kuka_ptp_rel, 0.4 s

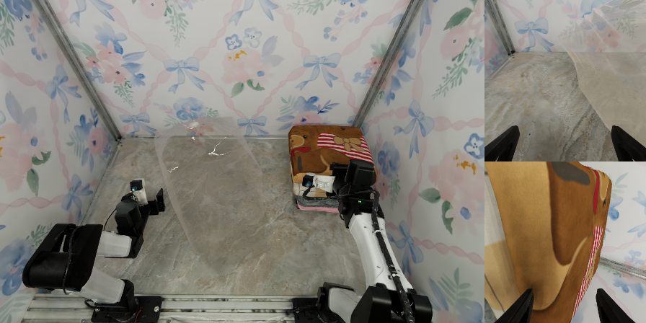R joints -10 66 49 -15 -5 -94, 369 -350 222, 85 -5 -53, 53 -2 85, 60. L joints -1 88 14 59 -6 1, 369 311 95, 96 8 -28, 7 -100 -2, 91. Camera -116 -47 881, 63 0 -78, 1 -100 0

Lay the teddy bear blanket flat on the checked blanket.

R: PTP_REL {A1 -0.28, A2 -0.48, A3 0.59, A4 -0.33, A5 -0.42, A6 0.10}
R: GRIP(70.4)
L: GRIP(91.5)
